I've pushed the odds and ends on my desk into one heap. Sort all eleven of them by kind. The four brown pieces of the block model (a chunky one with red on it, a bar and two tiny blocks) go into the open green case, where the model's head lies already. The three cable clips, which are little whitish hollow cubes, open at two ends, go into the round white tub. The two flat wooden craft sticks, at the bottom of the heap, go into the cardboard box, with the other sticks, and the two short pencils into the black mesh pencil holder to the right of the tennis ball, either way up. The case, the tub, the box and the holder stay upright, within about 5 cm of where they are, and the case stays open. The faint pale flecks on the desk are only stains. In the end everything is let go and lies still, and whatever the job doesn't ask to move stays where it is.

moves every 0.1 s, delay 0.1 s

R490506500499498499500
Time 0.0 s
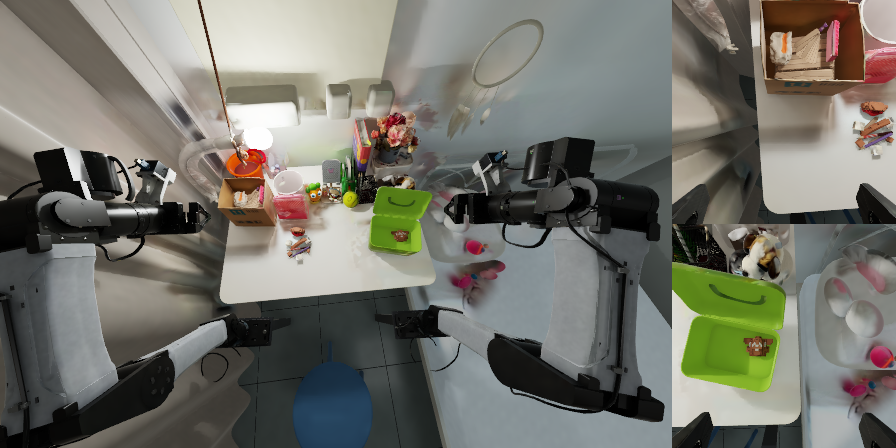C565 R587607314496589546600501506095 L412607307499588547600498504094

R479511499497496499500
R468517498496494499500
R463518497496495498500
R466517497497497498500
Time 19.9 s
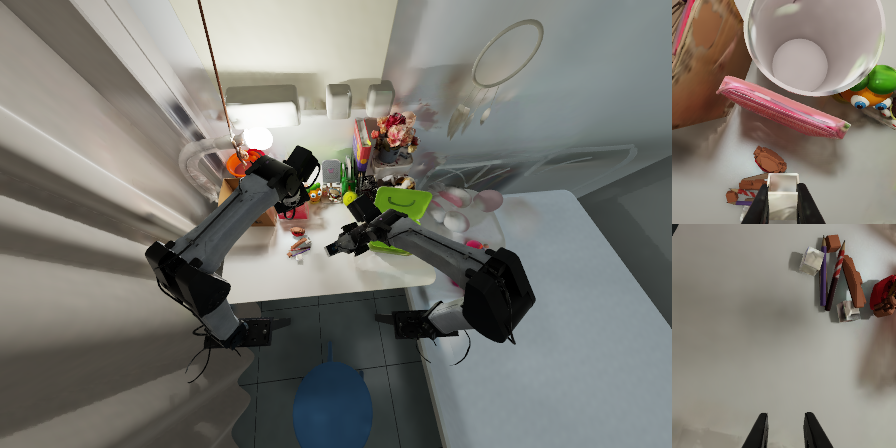C565 R506662305447585497457476587025 L466638337483592535588499547018

R464499503508491512500 L505486543510518508490
R465499502507491512500 L501487548511517508490
R467498502507492512500 L498487549511516508490
R467498502507492512500 L496486553511516508490
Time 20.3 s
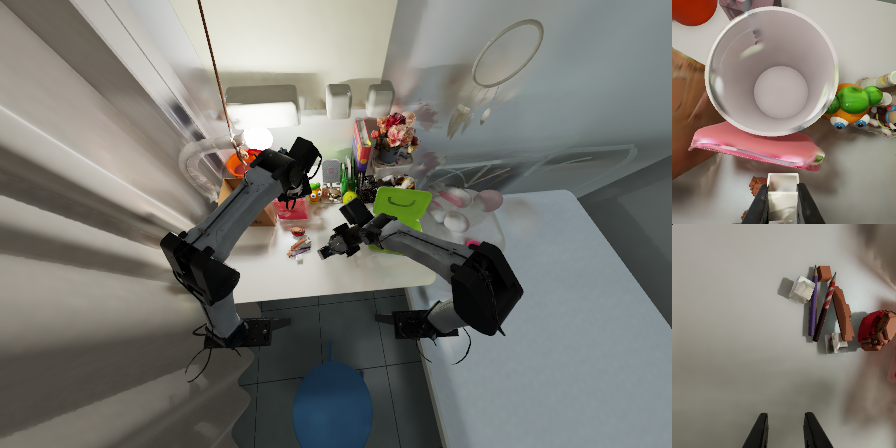C565 R498664305440580496452468582025 L467638348484590541595502531018

R469498501507493511500 L491488552511513507490
R472497501506493510500 L487489546510511506490
R476496501505494509500 L486490538509508505490
R479495502505495508500 L489488534509506503490
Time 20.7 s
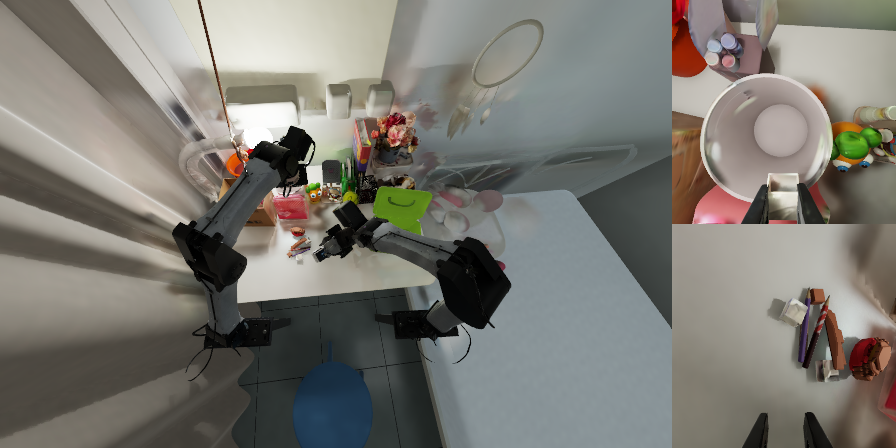C565 R491666305435576495450462577025 L463638361484587547598507520018

R482493502504496508500 L494487529508505502490
R482492501504497507500 L497488525508505501490
R483493501504497507500 L498489522507504500490
R484494500503497506500 L498490519507503500490
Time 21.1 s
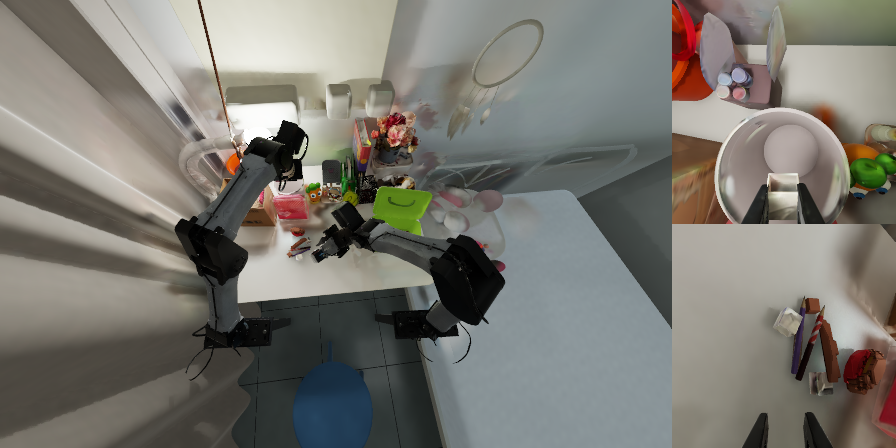C565 R488667305432573495449458575025 L460638366484585549598509517018

R485495500503497506500 L499490520507502499490
R487495500503497505500 L500490519507502499490
R486494500503497505500 L500489520507502499490
R487494500503497505500 L500489519507502499490
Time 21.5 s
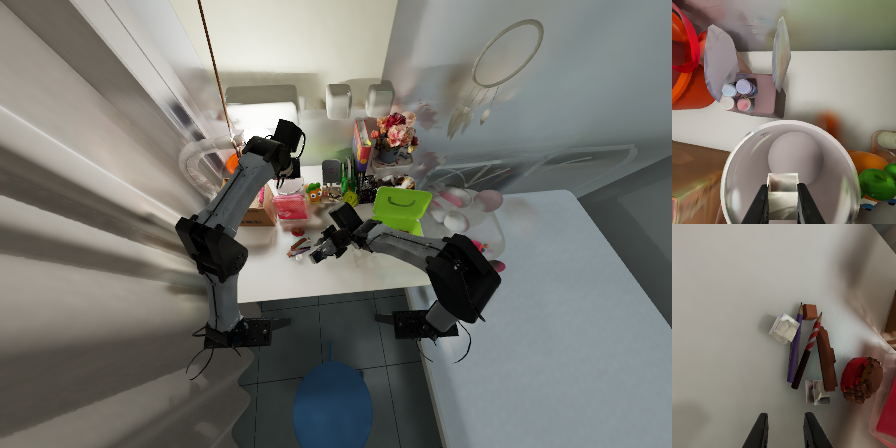C565 R486667305431572495449456574025 L458639369484585550598510515018

R488493500502498505500 L501489517507502499490
R489492501502498505500 L502489513506502499490
R490491501502499504500 L504488512506501499490
R490492500502499504500 L504489511506501498490
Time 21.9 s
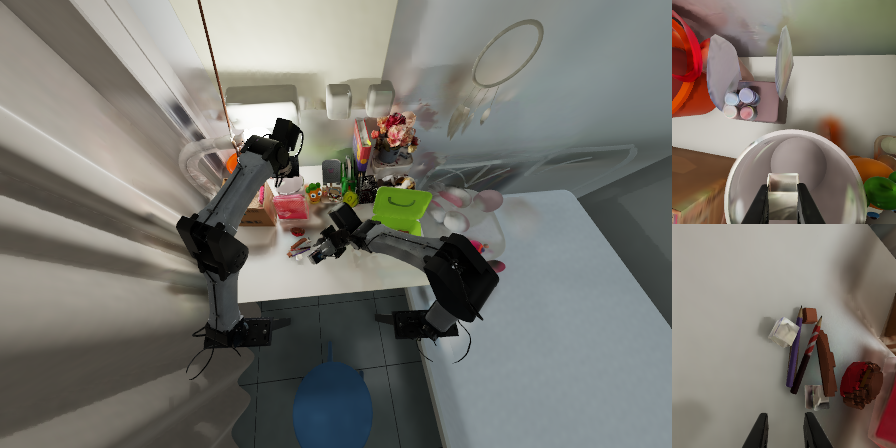C565 R486668305430571494448455573025 L457639370484585551598510514018

R491492501502499504500 L504489511506501498490
R492493501502499503500 L504490510505501499490
R494494501 L503490509505501499490
R496496502 L502492507504500499490
